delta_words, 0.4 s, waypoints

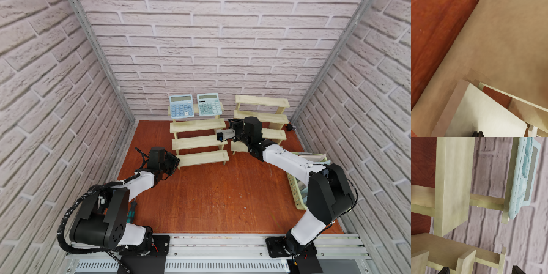R 132 569 544, -37 33 87, -14 -95 29, 45. L -140 724 420, 41 63 66, 36 -77 52, 0. Camera 799, 1 78 63, 100 -1 0

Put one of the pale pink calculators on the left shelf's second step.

R right 117 down 43 near 35 tipnear 21 cw 20 tipright 18 close 3 L left 6 down 25 near 16 tipnear 6 ccw 1 tipleft 1
